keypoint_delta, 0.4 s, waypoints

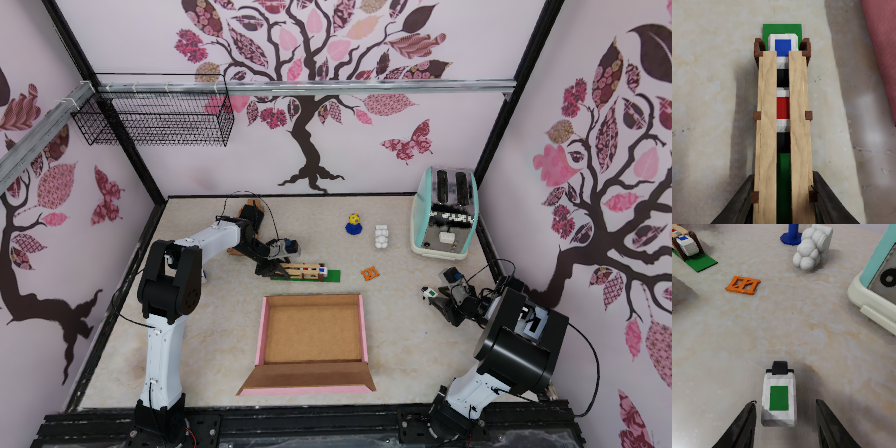R 288 834 455, -56 54 63, 74 -1 67, 44. L -146 851 553, 64 77 -2, -4 0 -100, 39. Camera 879, 0 76 65, 100 0 0

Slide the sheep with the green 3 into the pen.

R497505498505505502499505495 L501500499500500520498500483
